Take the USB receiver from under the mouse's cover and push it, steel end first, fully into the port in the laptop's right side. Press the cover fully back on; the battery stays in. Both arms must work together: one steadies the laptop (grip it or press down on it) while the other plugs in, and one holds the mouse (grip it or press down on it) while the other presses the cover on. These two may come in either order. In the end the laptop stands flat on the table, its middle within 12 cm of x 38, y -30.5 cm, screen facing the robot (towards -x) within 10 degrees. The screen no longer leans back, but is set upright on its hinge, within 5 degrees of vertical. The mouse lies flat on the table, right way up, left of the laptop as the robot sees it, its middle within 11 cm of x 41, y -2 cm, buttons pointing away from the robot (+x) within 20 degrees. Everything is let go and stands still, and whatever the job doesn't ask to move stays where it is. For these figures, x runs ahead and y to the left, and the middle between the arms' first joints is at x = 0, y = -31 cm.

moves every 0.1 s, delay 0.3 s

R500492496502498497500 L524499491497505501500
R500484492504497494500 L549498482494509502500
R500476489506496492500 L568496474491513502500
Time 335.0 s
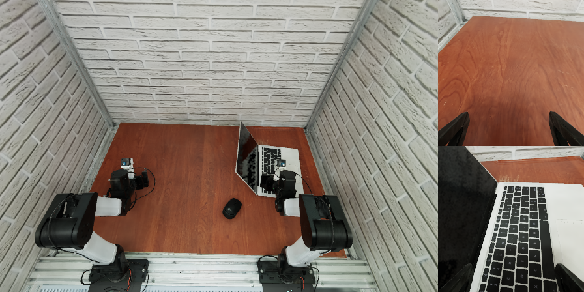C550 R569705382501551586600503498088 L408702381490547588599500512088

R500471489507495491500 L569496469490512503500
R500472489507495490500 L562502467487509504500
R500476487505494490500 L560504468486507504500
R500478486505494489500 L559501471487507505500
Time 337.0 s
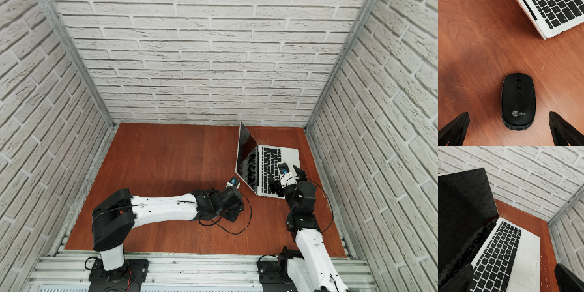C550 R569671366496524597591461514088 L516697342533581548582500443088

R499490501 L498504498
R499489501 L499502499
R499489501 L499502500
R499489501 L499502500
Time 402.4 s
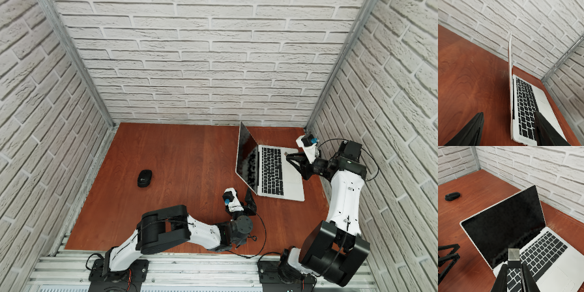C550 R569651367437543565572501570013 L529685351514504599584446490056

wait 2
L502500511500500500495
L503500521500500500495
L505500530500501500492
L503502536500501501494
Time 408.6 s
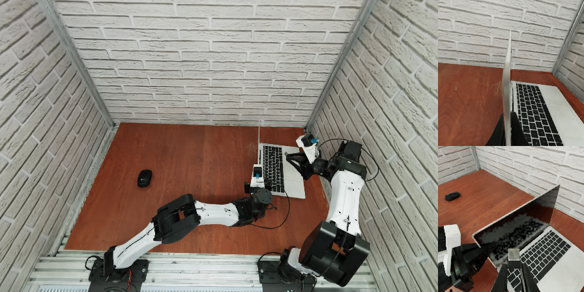C550 R569651367437543565572501570013 L546679372515506599598484486005

L485486486504508504497
L483486486504509504497
L479486487504511504497
L477486487504513503497
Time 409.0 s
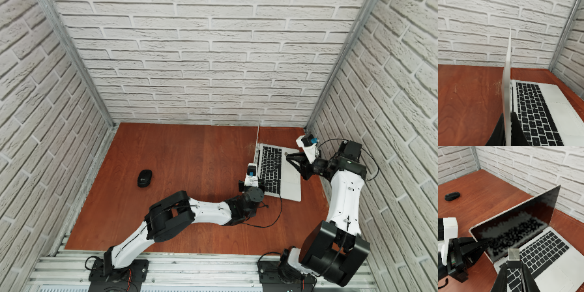C550 R569651367437543565572501570013 L542679372523507597596485478005

L474485488504516503497
L473485489505518503497
L472485491505519502497
L473484493506520501497
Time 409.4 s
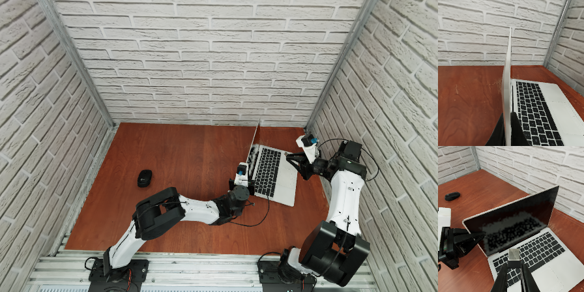C550 R569651367437543565572501570013 L534679372534509594593485467005

L474484495506520501497
L475483496507520500497
L476483497507521500497
L476483497508522500497
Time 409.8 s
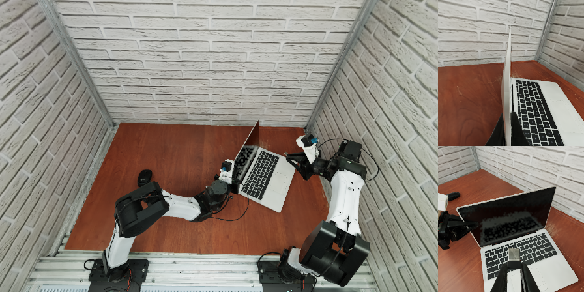C550 R569651367437543565572501570013 L522680374550510586586484452005

L477483498508522500497
L477482499509522500497
L479482501509523500497
L479482502510523500497
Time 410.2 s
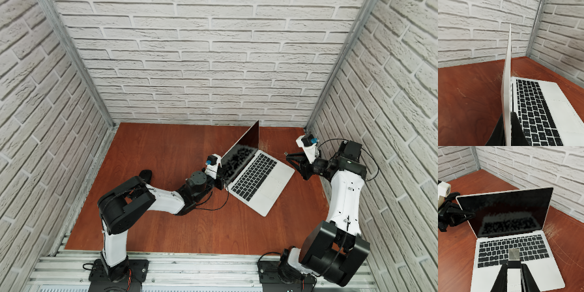C550 R569651367437543565572501570013 L512680377564511576576482438005

L479482503510523499497
L480481504511522499497
L481481506511522499497
L484480509512523498497
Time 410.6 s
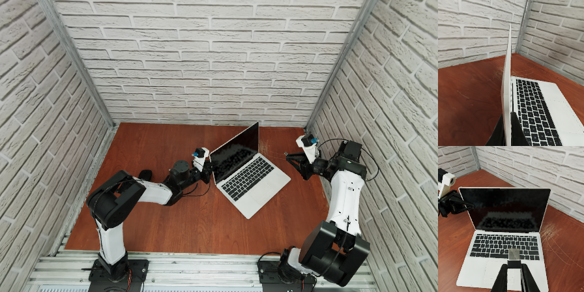C550 R569651367437543565572501570013 L502680383578512562563480425005

L487480511512523497497
L487479512513523497497
L485479514513522497497
L483479517514521497497
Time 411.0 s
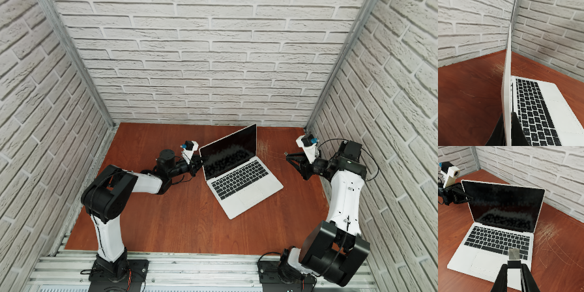C550 R569651367437543565572501570013 L492681388588512546548477415005

L483478520515520497497
L483478521516520497497
L484477522517519497497
L484477522517518496497
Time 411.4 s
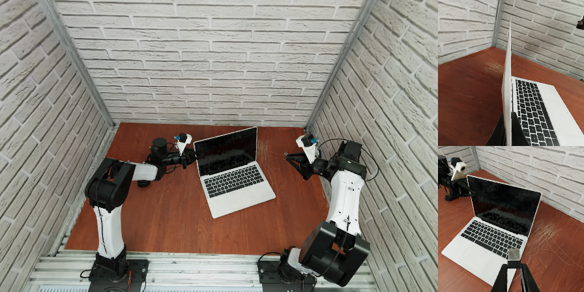C550 R569651367437543565572501570013 L486681395596511527529472408005

L485477520518516497497
L487477517518515497497
L493477509519511497497
L495477506519510497497
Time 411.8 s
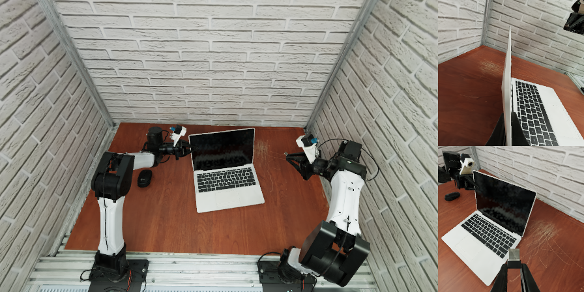C550 R569651367437543565572501570013 L480681403599508511513469406005

L497477504519510497497
L498477503519511496497
L499477501519509496497
L501477498519507496497
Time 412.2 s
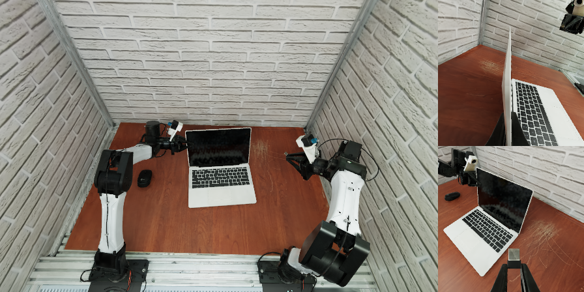C550 R569651367437543565572501570013 L476681408600508504507469405005

L503480497519506496497
L505483497518506496497
L505485497518506496497
L505488497518506496497
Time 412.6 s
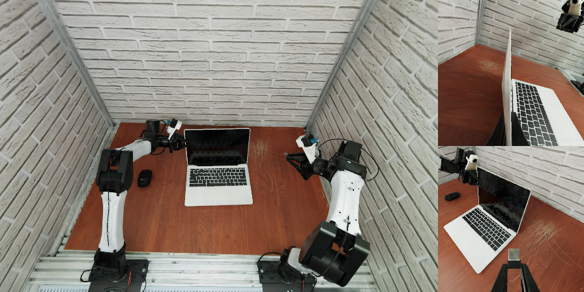C550 R569651367437543565572501570013 L474681410600508501503469405005

L505491497518506496497
L505494497518506496497
L505493497518506496497
L505493497518506496497
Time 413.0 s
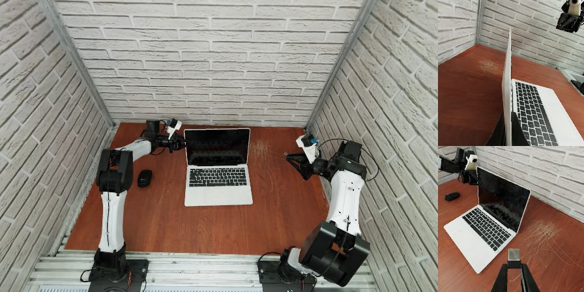C550 R569651367437543565572501570013 L474681410600508501503469405005

L505493497518506496497
L505493497518506496497
L505493497518506496497
L505494498517505496497
L505494500516503497497
L506495501515502498497
L506495503514500500497
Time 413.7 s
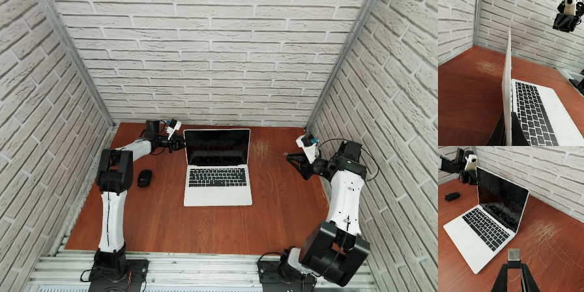C550 R569651367437543565572501570013 L474681409600506498500471404005

L504496505512499500497
L503496507511497501497
L502497508510497501497
L502497508509496501497
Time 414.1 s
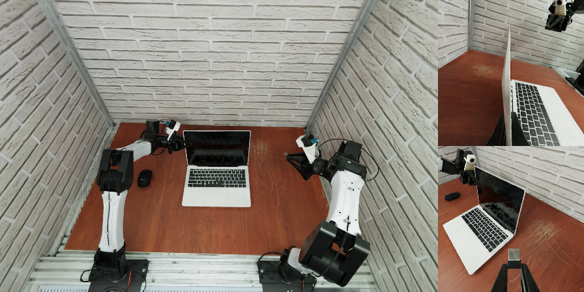C550 R569651367437543565572501570013 L474680407600503495495475403005

L501497508509496501497
L500497508508496501496
L500497508506496502496
L500497508506496502496
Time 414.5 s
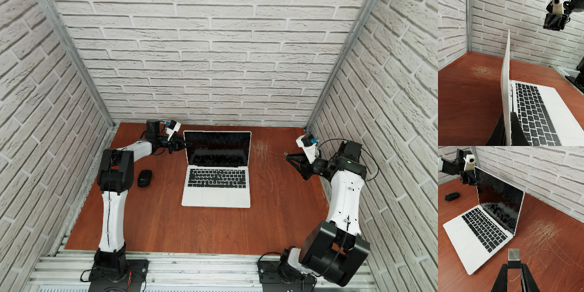C550 R569651367437543565572501570013 L474680407600502494494478403005

L500497507505496502496
L500497507505496502496
L500497507505496502496
L501497504506496502496
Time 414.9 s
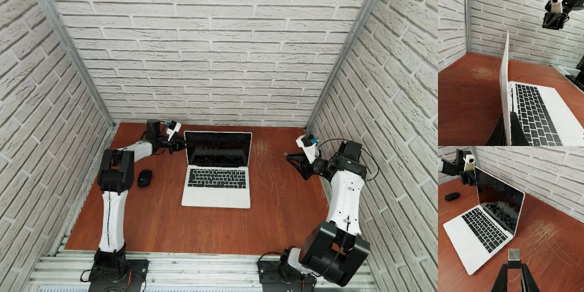C550 R569651367437543565572501570013 L475680407600502493494480402005

L501496501507496502496
L502496499508496502496
L502496496509496502496
L502496496509495502496
L502496495508495502496
L503497495507495502496
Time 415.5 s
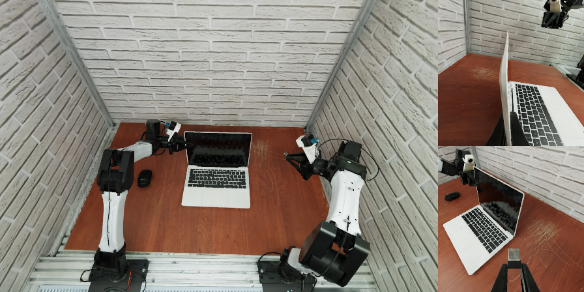C550 R569651367437543565572501570013 L475680406600502493494483402005

L503497495506495502496
L502497498503496501496
L502497498502496502496
L503497498501496502496
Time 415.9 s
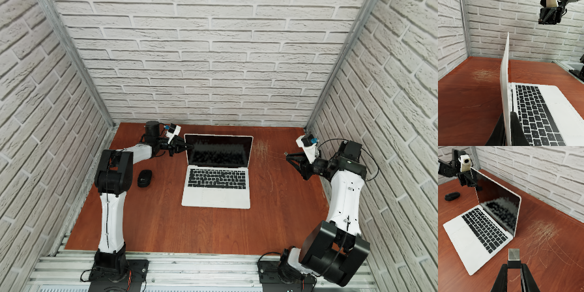C550 R569651367437543565572501570013 L475679403600502494494491401005

L503497498501496502496
L504497496501495502496
L505497495501495502496
L505497497499495502496
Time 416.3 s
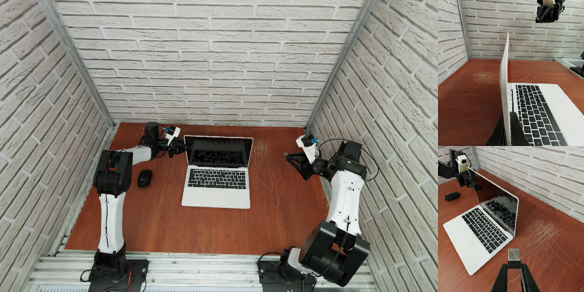C550 R569651367437543565572501570013 L475679401600502494494496400005

L505497500497496502496
L505497502495496502496
L505497502495496502496
L504497502494496502496
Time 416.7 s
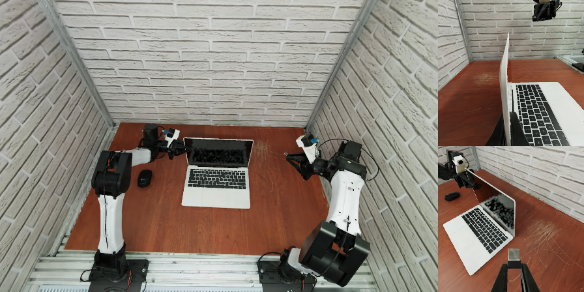C550 R569651367437543565572501570013 L475679399600502495495502400005

L502498502493496502497
L501498503492496502497
L501498503492496502540
L501498503493496502540
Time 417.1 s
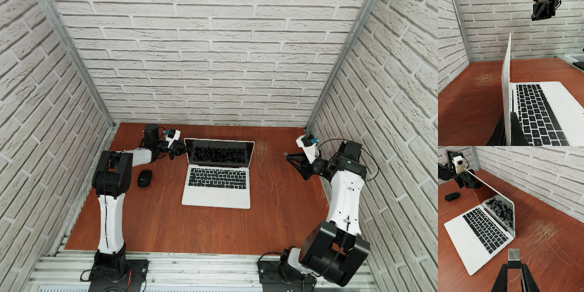C550 R569651367437543565572501570013 L476679399600502495494504400005

L500497500491497502540
L499496494490502500523
L499495491491504499516
L500497492493504499505
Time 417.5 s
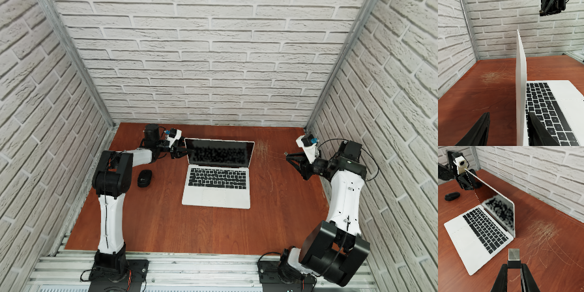C550 R569651367437543565572501570013 L477680402600504501501506400046

L500499493494504499500
L500500494496503499500
L500499496498502499500
L500499497
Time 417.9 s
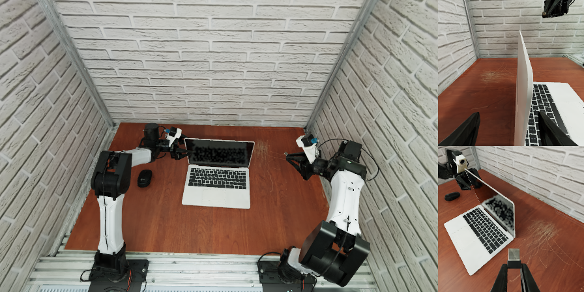C550 R569651367437543565572501570013 L476679402600505502502501400065

L500498499
L500497501
L500498501
hold
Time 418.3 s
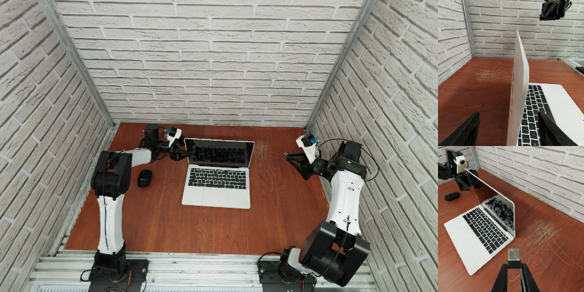C550 R569651367437543565572501570013 L476679400600504499499496400065

hold
hold
hold
hold
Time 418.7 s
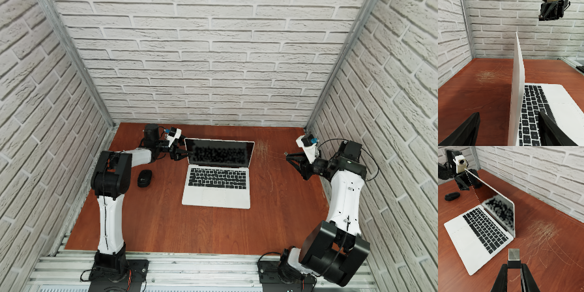C550 R569651367437543565572501570013 L476679400600504499499498400065

hold
R497515505499496498500 L484500501499496502500
R495529510498492497500 L468500502499492504500
R493542514498488496500 L459500499499489507500
R491546516499486495500 L452503500498487509500
R490544516501484494500 L471514482496486514480
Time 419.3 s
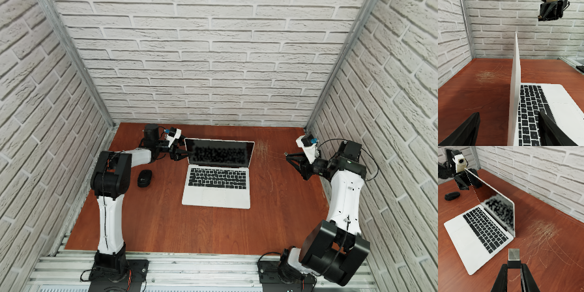C550 R569652367436544564571501570013 L476678399600504499499498400065

R490542516502484493500 L493526464493486518480
R490542516502484493500 L509532451492485522468
R490540516503484492500 L518529451494486524479
R491537518504484492500 L528529463496486523481
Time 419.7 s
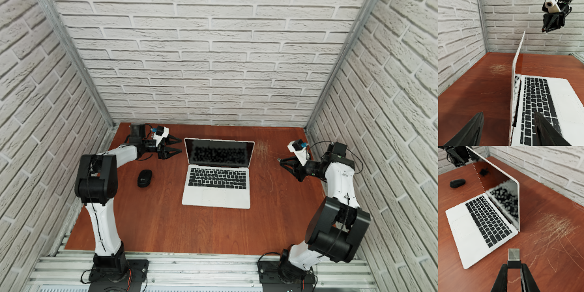C550 R567668372429548552561506579013 L463676397598512513514499401051

R492536519505483493500 L535532474495485522492
R492536519504483493500 L545537484494484520492
R492538518503483493500 L550538489493483518495
R490539515502484494500 L552535494494481517494
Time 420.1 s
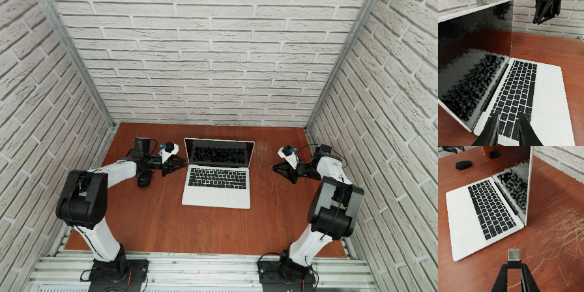C550 R564684376424552539549506587013 L471682378592533521523497403020

R489539513501484494500 L552532496495480516500
R490535509500487496500 L552533497495480516500
R491531506500490497500 L552537498494479516500
R492523502500493498500 L547535502494480515491
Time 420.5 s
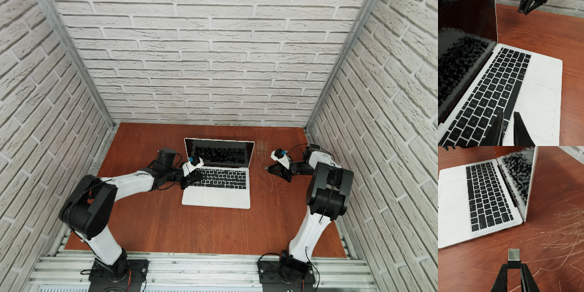C550 R562697382422556528535502594013 L491691368582551524530497405011

R493517502501496498500 L540532503495481514491
R494512503501497499500 L526527506495483512500
R495510502 L517525506496486511500
R495509499 L505522507497489508500
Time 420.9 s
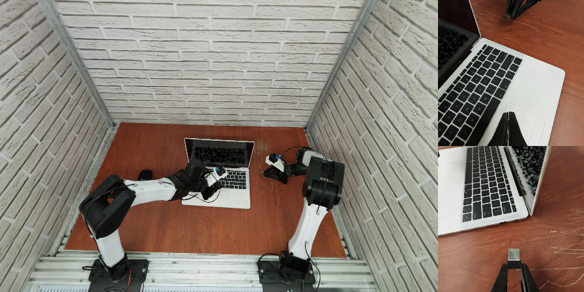C550 R560708383421558520526502596013 L511699361572563530540498409001

R495507498 L499519508498492506500
R495505497 L496517508498494505500
R495504497 L497516507498496504500
R495504496 L498515506498497504500
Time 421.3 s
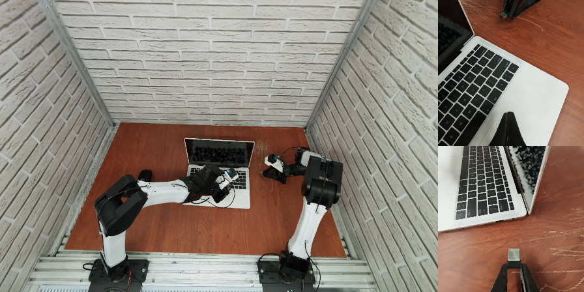C550 R560710384421558521525500597013 L517702361564568535549499413000

R495504496 L499515505498497504500
R495504496 L499513504499498503500
R497503497 L500507503
R499501497 L500501502
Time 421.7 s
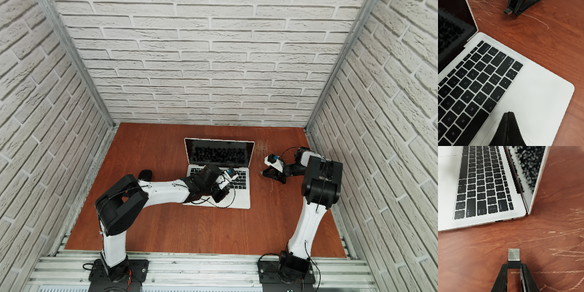C550 R559710384421558521525499597013 L517704362562569536551499414000

R500500498 L501498502
L501498501
L502499500
L501499500
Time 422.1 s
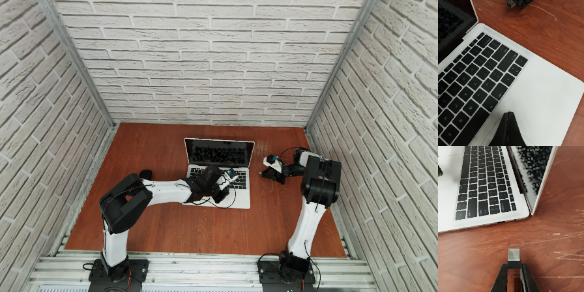C550 R558711384421558519524500597013 L516706362560571536553499415000

hold
hold
hold
R498501500500500497500 L501503500
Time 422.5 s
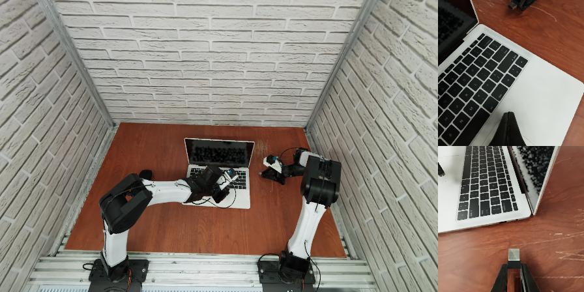C550 R558711383421558519524501597013 L516706362560571536553499415000

R495503500499500494500 L500506500
R493504500499500492500 L500510499
R492503500500501491500 L499512499
R494500502501501490500 L498514498
R495496505502502489500 L497516497
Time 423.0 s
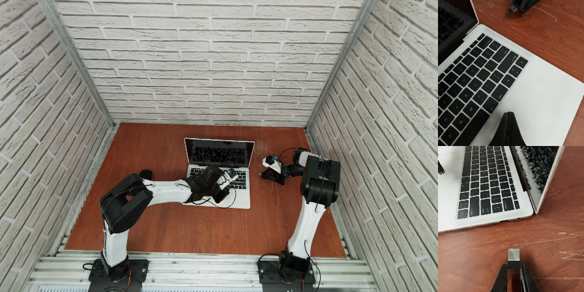C550 R557712382422560517523503597013 L517707363560571537553499415000

R495497505502502488500 L496518496
R495498504502502488500 L495519495
R495499504501502489500 L495515496
R496500503501502489500 L496510496
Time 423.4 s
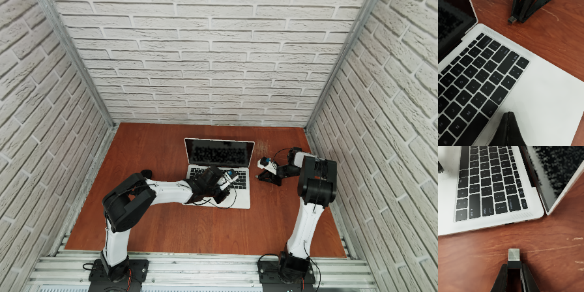C550 R554715381427567514522504597013 L517709363561570537553499415000

R496501503501502491500 L497507497
R496501502501501492500 L496507496
R496501502501501494500 L495508497
R495501501501501496500 L495508496
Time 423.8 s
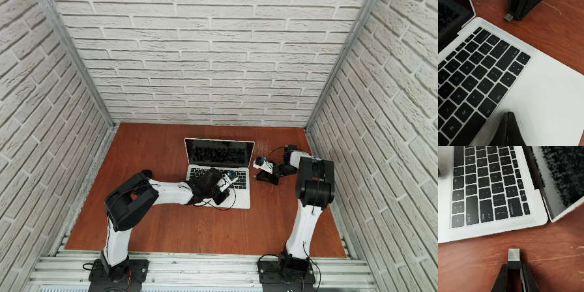C550 R552715382433573514523503597013 L517711363561570537553499415000

R494501501501501496500 L496507497
R493501500501501497500 L497506497
R495501500501501497500 L496506497
R497501500 L496506497498500502500
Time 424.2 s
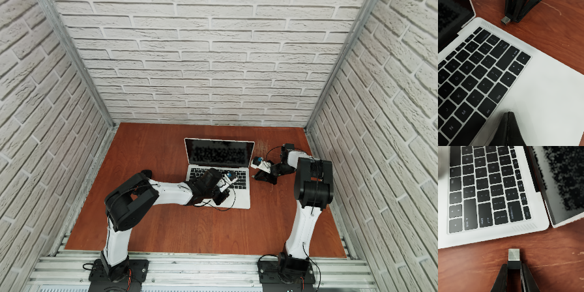C550 R550715382435575514523502597013 L517711363561570538553500415000

R498501500 L496506497498500503500
L497506496498500503500
L497506496498500503500
L496506497498500503500
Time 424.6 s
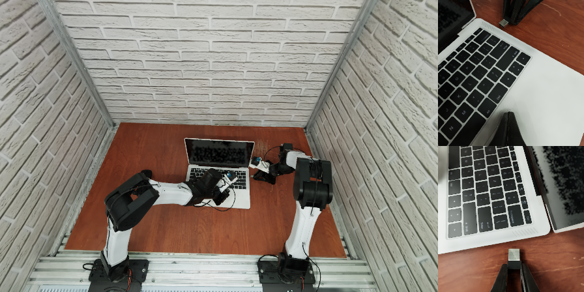C550 R549715382435575514523502597013 L517711363562569538553500415000

L496506497498500502500
L496506497498500502500
L497506497498500502500
L497506497498500502500
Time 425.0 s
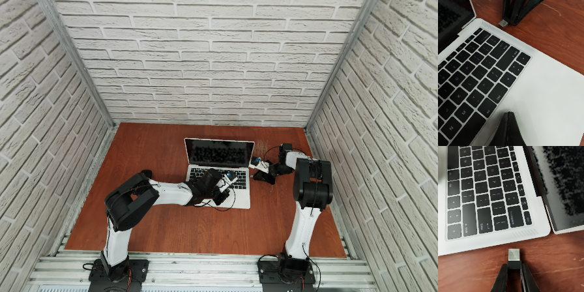C550 R549715382436576515523501597013 L517711363562569538553500415000

L497506497498500502500
L497505497
L497505497
L497505498
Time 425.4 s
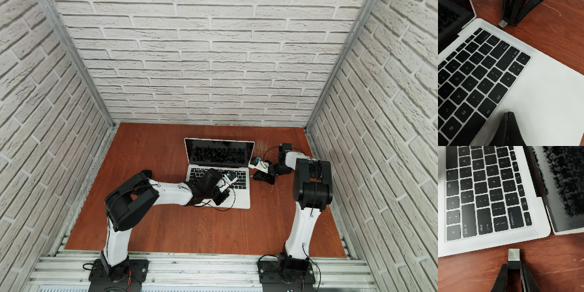C550 R549715382437576515524501597013 L517711363562569538553500415000

L497504498
L498504498
L498504498
L498504498
L497504498
L498504498
L498504498
L498504498
L497504498
L498504498
R500501499501500502500 L498504498
R498501499501500503500 L498504498
R497502499501500504500 L498504498
R496502500500500504500 L498504498
R496502500500500503500 L498503499
R495502500 L498503499
R494502500 L498503498
R494502500 L498503498
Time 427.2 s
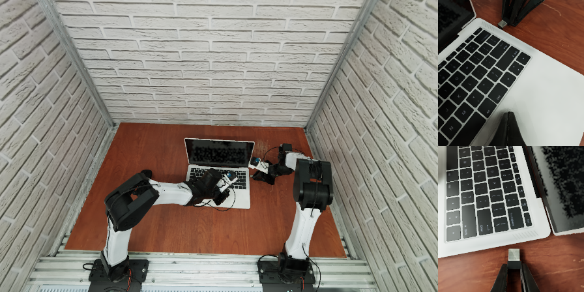C550 R548715382436575516524500597013 L517711363561569538553500415000

R493502500 L498503498
R492502500 L498503499
R492502500 L498503499
R493502499 L498503499
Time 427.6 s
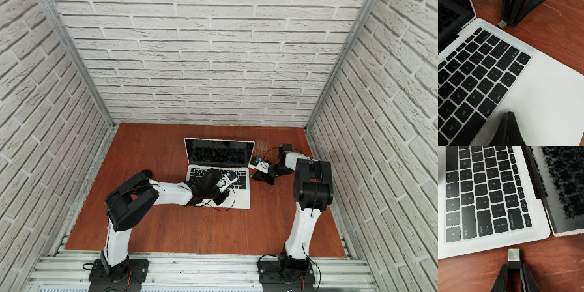C550 R548715382436575516524500597013 L517711363561569538553500415000

R495502499 L498503498
R495502499 L498503498
R496502497 L498503499
R496501495 L498503499
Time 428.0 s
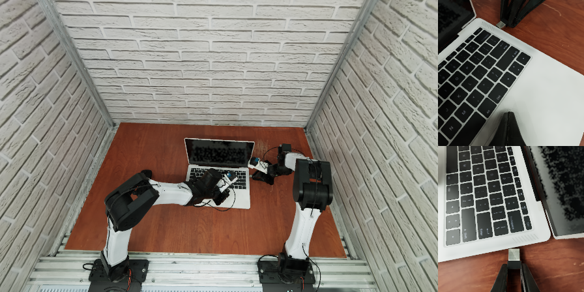C550 R547715382435574517524499597013 L517711363561569538553500415000

R497501493 L498503499
R497501492 L498503498
R497501492498499502500 L498503498
R497501492497499502500 L498503498
R497501492496499502500 L498503499
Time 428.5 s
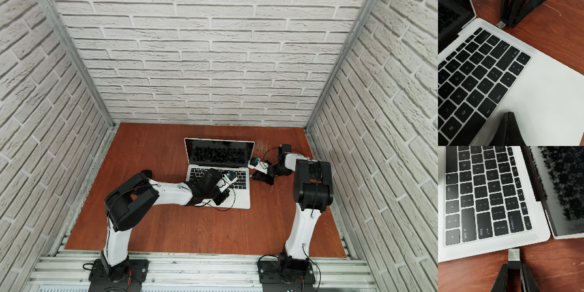C550 R547715382435574518524498597013 L517711363561569538553500415000

R497501492496499502500 L498503499
R497501492496499502500 L498503499
R497501492496499502500 L498503498
R497501493496500502500 L498503498
R497501494497500502500 L498503498
R498501496 L498503499
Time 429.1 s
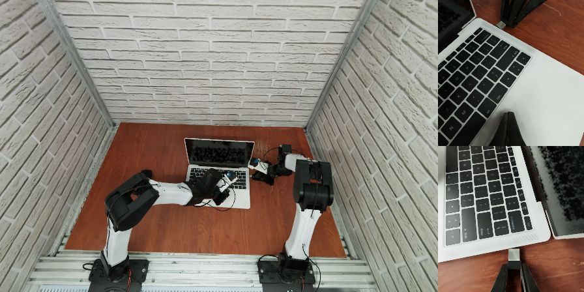C550 R547715382435574518524497597013 L517711363561569538553500415000

R498501496 L498503499
R498501496 L498503499
R498501496 L498503498
R498501496 L498503498
R498501496 L498503498
R498501496 L498503499
R498501496 L498503499
R498501496 L498503499
R498501496 L498503498
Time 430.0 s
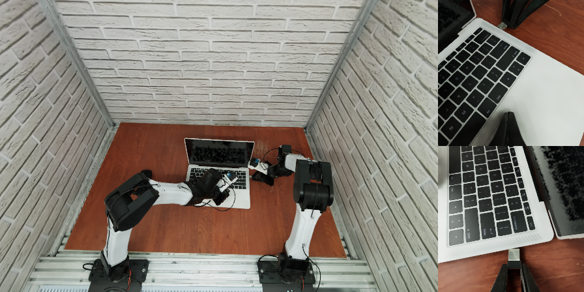C550 R547715381435574517524499597013 L517711363561569538553499415000

R499501496 L498503498
R498501497 L498503498
R498501498498499499500 L498503499
R497501499 L498503499
R497501499498498499500 L498503499
R496501500498497498500 L498503498
R496500500498495498500 L498503498
R495500501498494498500 L498503498
R495500501499494498500 L498503499
R495500501500495498500 L498503499
R495500500500496499500 L498503499
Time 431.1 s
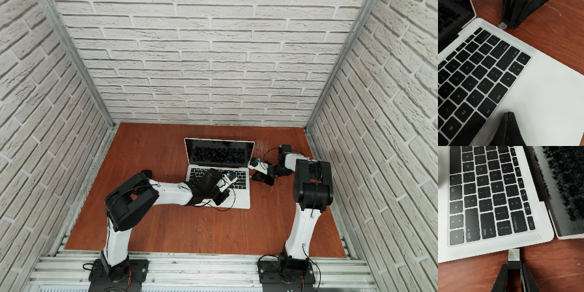C550 R547715381435574516524500597013 L517711363561569538553499415000

R495500500500496499500 L498503498
R495500500500497499500 L498503498
R495500500499497499500 L498503498
R495500500 L498503499
